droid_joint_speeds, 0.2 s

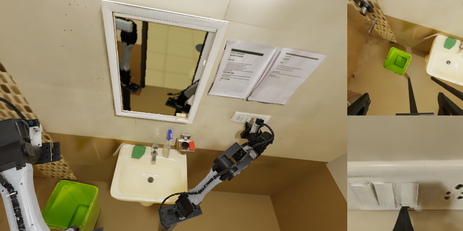R joints -73 119 80 30 -53 -7, 292 -715 413, 94 -33 -10, -33 -94 -2, 0. L joints 12 76 99 -83 6 12, 275 269 519, 50 0 -86, -3 -100 -2, 93. Camera -146 18 1177, 57 -32 -75, -31 -94 16

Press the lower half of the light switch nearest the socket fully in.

[0.02, 0.01, 0.02, 0.00, 0.02, 0.00, 1.00, 0.00, 0.00, 0.00, 0.00, 0.00, 0.00, 0.00]
